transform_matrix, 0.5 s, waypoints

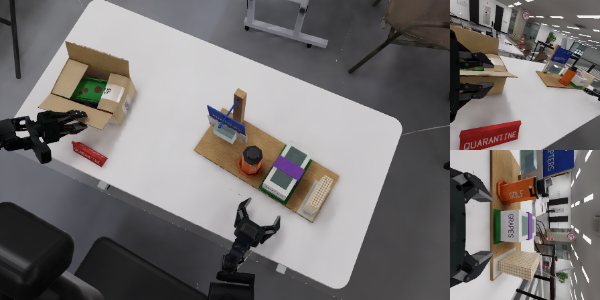R 453 -305 46, 96 -5 -27, -5 -100 0, 93. L 400 299 127, 73 -51 -44, -56 -9 -82, 30. Camera 188 -314 1340, 27 15 -95, 49 -87 0
right matrix: 0.265 -0.054 0.963 0.453 -0.018 -0.999 -0.051 -0.305 0.964 -0.004 -0.265 0.046; gripper: 0.093
left matrix: -0.382 -0.560 0.735 0.400 -0.853 -0.092 -0.514 0.299 0.356 -0.823 -0.442 0.127; gripper: 0.030

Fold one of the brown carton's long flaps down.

right matrix: 0.264 -0.055 0.963 0.454 -0.019 -0.998 -0.052 -0.305 0.964 -0.005 -0.265 0.046; gripper: 0.094
left matrix: -0.338 -0.650 0.681 0.407 -0.844 -0.111 -0.525 0.300 0.417 -0.752 -0.511 0.132; gripper: 0.012
